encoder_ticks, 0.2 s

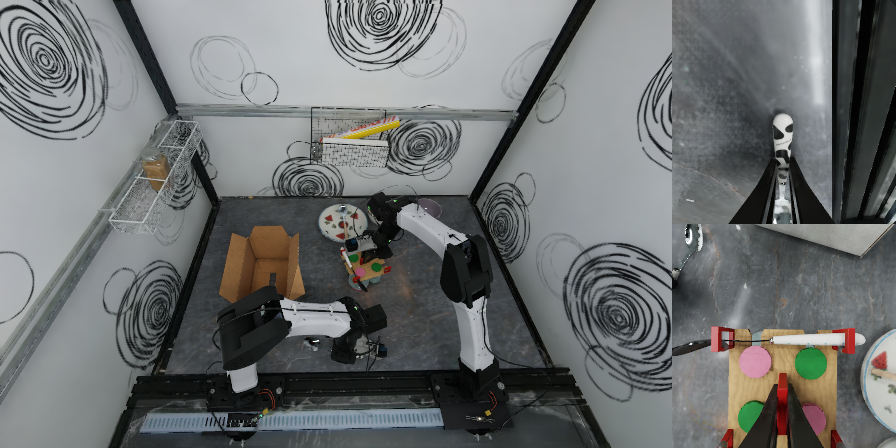R joints 26 125 110 -71 -26 -82, 358 -39 106, -15 41 -90, 94 33 0, 8. L joints -69 101 57 -47 0 33, 98 35 13, -1 0 -100, -98 21 1, 13. Camera -138 82 884, 64 -3 -77, -2 -100 2
2342,3473,3299,1239,1750,1118,8,1262,3200,2702,1516,2050,2425,13

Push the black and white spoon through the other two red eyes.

2342,3473,3299,1239,1750,1118,0,1262,3200,2702,1516,2050,2425,1
